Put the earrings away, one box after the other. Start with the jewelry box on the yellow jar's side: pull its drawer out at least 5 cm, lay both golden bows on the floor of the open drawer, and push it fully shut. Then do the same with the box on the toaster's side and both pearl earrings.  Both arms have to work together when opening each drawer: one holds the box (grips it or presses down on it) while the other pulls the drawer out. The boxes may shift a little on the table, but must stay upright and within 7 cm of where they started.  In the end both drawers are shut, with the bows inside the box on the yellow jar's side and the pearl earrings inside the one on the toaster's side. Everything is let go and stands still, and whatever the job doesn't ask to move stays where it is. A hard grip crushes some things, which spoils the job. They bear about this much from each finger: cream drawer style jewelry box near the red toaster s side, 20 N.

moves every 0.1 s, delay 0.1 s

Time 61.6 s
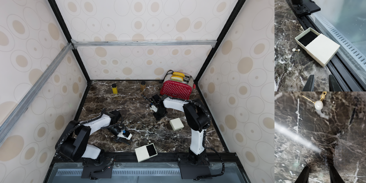C550 R544714357498600499582502557035 L486692307570557457450496413025

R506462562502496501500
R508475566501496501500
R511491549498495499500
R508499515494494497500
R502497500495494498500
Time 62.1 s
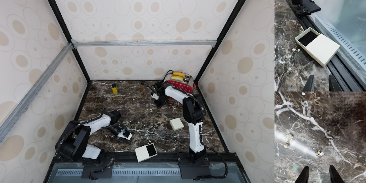C550 R548705381497600504583500556035 L486692307570557457450496413025

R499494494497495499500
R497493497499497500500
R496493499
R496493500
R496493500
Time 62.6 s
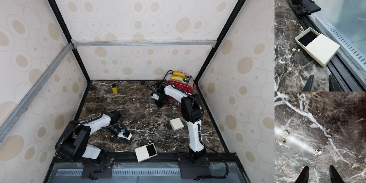C550 R549706380499600500581501559035 L486692307570557457450496413025

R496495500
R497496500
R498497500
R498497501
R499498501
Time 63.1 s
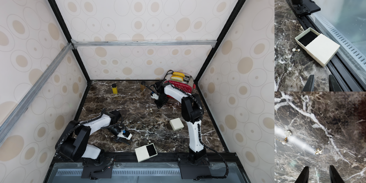C550 R548705380499600500580501560035 L486692307570557457450496413025

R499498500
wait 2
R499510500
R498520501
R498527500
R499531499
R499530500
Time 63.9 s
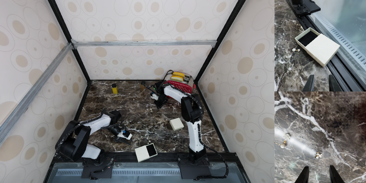C550 R548707380498600502580500560035 L486692307570557457450496413025

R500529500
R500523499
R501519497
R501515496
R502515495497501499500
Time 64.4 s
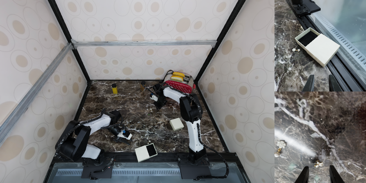C550 R547711381498600503580500560036 L486692307570557457450496413025

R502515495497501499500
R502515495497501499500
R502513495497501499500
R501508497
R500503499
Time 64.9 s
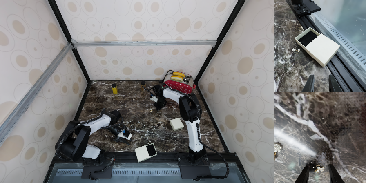C550 R547715380498600501580501560036 L486692307570557457450496413025

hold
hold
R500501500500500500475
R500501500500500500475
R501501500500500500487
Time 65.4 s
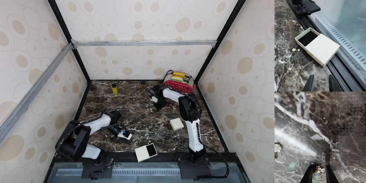C550 R547715380498600501580501560020 L486692307570557457450496413025

R501501500500500500495
R501501500500500500495
R501501500500500500495
R502501499499500500505
R502501499
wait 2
R501486500
R500471500
R496453484
R490436470
R484439446502501501500
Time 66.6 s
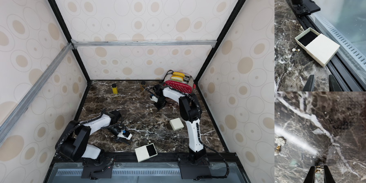C550 R547711378499600498580502560017 L486692307570557457450496413025

R478446427503501501500
R478465416
R479479417501504500500
R479486422502506501500
R477487426504507502500
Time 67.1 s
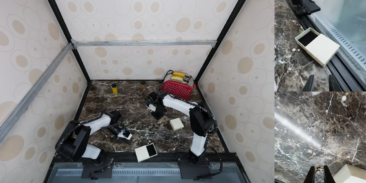C550 R538699346501600496577502563017 L486692307570557457450496413025

R475486428505507503500
R475486428505508504500
R477487437505508504500
R481489445504509504500
R483491454504509504500
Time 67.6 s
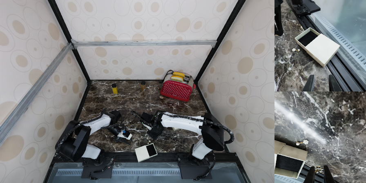C550 R529698314502600496576501564017 L486692307570557457450496413025

R484493456503509504500
R486500464503508505500
R487506472503507505500
R491509486502507505500
R491509496502506505500
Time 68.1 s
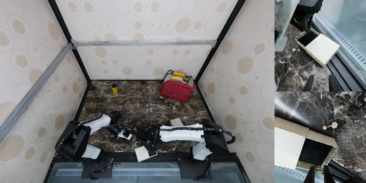C550 R525702297502600498579500562017 L486692307570557457450496413025

R492508501502504505500
R493507501502502504500
R494506500502501504500
R494505498502501503500
R495504496502501503500
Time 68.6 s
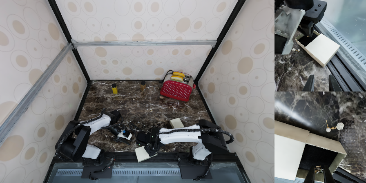C550 R524707296500600498581501559017 L486692307570557457450496413025

R495504496502501503500
R496501498502501503500
R495498500502501503500
R495496501502501503500
R495495501
